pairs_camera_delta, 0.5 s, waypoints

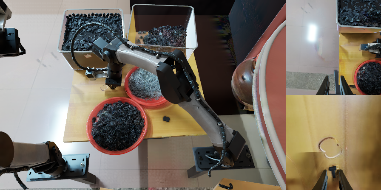R -137 -44 833, -21 49 85, 0 -86 50, 21. L -364 -129 535, -2 3 100, 100 -8 2, 20. Camera 714, 0 -50 -87

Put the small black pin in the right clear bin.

R: position x=+3 y=+6 z=+7 rotation rx=-0.1 ry=+0.7 rz=-1.0 grip=-10 | L: position x=+0 y=+0 z=+0 rotation rx=+0.1 ry=+0.0 rz=+0.1 grip=+1
